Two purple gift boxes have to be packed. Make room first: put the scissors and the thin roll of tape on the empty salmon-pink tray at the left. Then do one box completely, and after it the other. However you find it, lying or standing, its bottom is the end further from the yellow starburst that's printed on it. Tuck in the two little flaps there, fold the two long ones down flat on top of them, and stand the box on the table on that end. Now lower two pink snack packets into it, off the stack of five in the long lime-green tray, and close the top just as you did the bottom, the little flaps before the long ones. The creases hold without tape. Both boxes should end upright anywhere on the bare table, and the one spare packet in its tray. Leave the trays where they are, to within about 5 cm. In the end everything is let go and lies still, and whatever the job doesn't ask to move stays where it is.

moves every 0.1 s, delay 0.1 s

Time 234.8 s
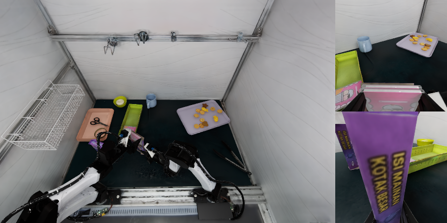C551 R463721349416513553553499585026 L459686354554524581583500445072

L493528489474499519500
L492529487473499520500
L492530486472499521500
L491530484471499521500
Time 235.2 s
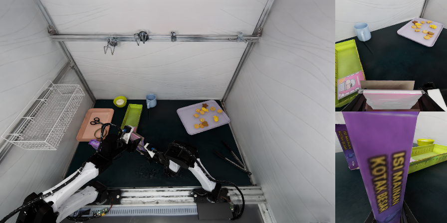C551 R463721349416513553553499585026 L459687354550543575584499445072

L490530482470499522500
L489530480469500523500
L488529479468500523500
L486529477468500523500
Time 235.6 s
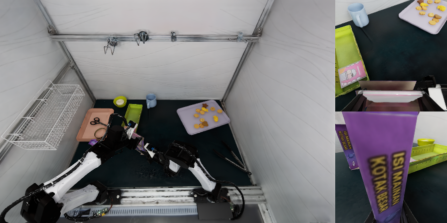C551 R463721349416513552553500585026 L460688355542563565584499446072

L485529474468500524500
L483528472467500524500
L482526470466500525500
L480526468465500525500
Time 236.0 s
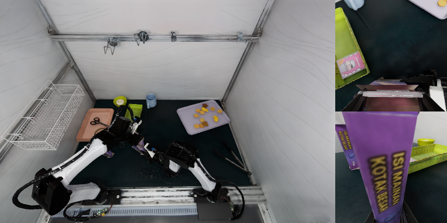C551 R463721349416513552553500585026 L461689357533580550584499446072

L479524466465501526500
L478522465465501526500
L479521467467501525500
L480521469469500523500
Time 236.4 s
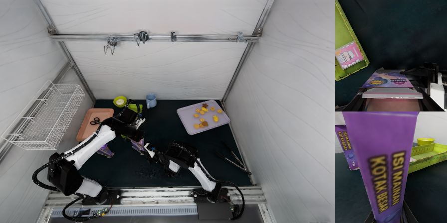C551 R463721349416513553553501585026 L462690358522592532584499446072

L480520469474500520500
L481520471478500517500
L482519473482501515500
L484519476484501514500
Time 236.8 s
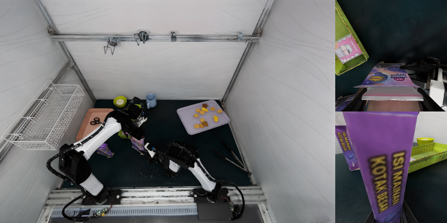C551 R463721349416513553553502584026 L462691358515596522584499446072

L486519479485501513500
L486518479485500512500
L486518478486500512500
L486518478487500511500
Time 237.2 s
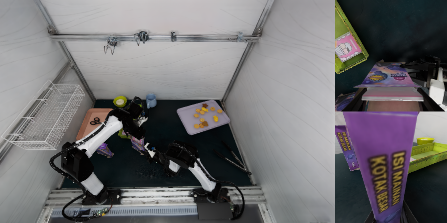C551 R463721349416513553553502584026 L462691358513597519584499446072

L486518479487501511500
L486518479487501511500
L486518478487501511500
L486518478488500511500
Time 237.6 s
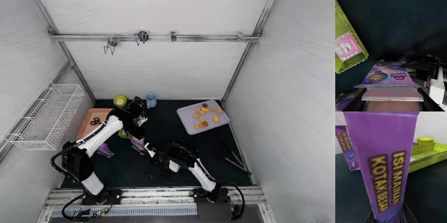C551 R463721349416513553553502584026 L462691358513597518584499446072

L486517478488500510500
L486517478488500510500
L486517479488500510500
L486517479488500510500
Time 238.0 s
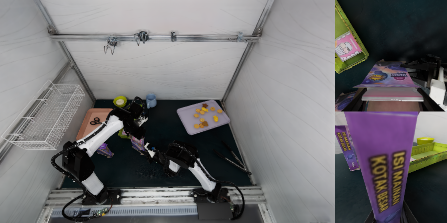C551 R463721349416513553553502584026 L462691358512598518584500446072

L486517479488500510500
L486516479488500509500
L486516479488500509500
L486516479488500509500
L486516479488500509500
L500500500500500500500
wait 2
L499501498
L501497500503500498500
L502494503507500496500
L503489503512501493500
L504484505516501490500
L504482505520501488500
L505478506523501485500
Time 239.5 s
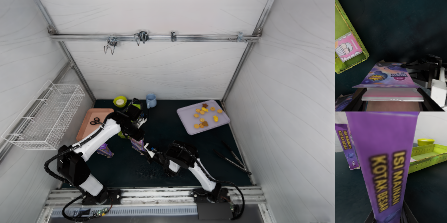C551 R463721349416513553553499585026 L461691357514596523584500446072

L505474506526501483500
L506468506528501482500
R500500502497501501500 L507466506529502481500
R500500501497501501500 L508466508529502481500
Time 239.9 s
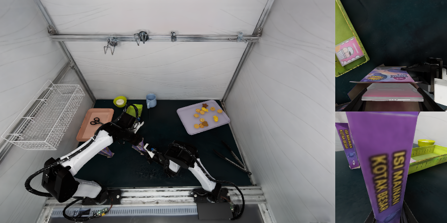C551 R463721349416513552552497585026 L459692354524589539584501446072

R501500501497501501500 L507470507527502482500
L507472507524501484500
L507471509520501487500
L506471509516501489500
